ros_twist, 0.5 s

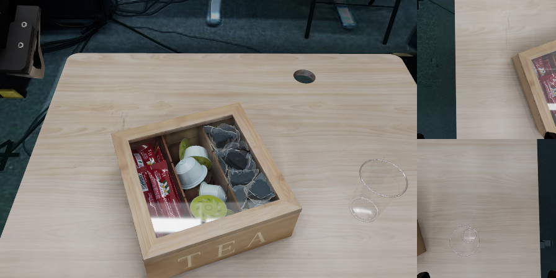R 275 -275 305, 49 0 -87, 0 -100 0, 92. L 272 271 297, 44 0 -90, -2 -100 -1, 92. Camera -54 49 552, 66 -2 -75, -1 -100 1

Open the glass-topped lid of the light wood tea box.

right_twist: {linear: {x: -0.002, y: 0.075, z: -0.046}, angular: {x: -0.01, y: 0.10, z: 0.12}}
right_gripper: {position: 0.046}
left_twist: {linear: {x: -0.017, y: -0.020, z: -0.033}, angular: {x: 0.16, y: -0.20, z: -0.31}}
left_gripper: {position: 0.057}
